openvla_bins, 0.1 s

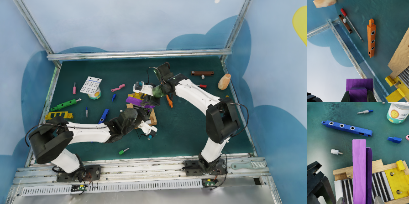R -53 -8 906, -74 36 57, 0 -85 53, 33. L -22 46 926, 60 -39 70, -53 47 71, 18. Camera 946, 0 -54 -84

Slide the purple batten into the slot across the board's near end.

128 128 128 128 128 128 89 128 128 128 128 128 128 6
